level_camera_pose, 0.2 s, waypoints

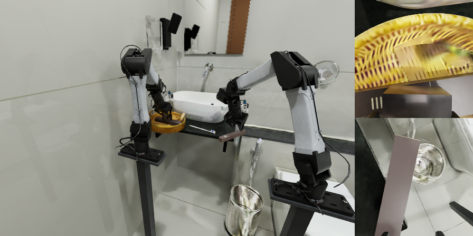R 319 365 757, 32 92 24, 68 -5 -73, 39. L -72 365 952, 29 88 38, 81 -2 -58, 59. Camera 429, 0 38 93, 100 0 0
R580591439532592524568495427039 L482591488529588538581498442059

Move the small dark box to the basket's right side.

R584581435522591534578504437040 L482591489529588539581499441054
